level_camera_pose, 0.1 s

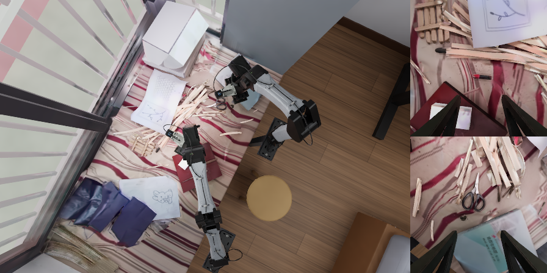R 123 1029 270, -30 95 -7, -37 -5 93, 74. L -103 1060 45, -36 91 20, 51 1 86, 70. Camera 1127, 0 100 7, 100 0 0
R531757318470595493463495593074 L474765261464591520551501586070

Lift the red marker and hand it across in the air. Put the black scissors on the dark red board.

R525754314490599500436494577089 L474765261464591521550500586070
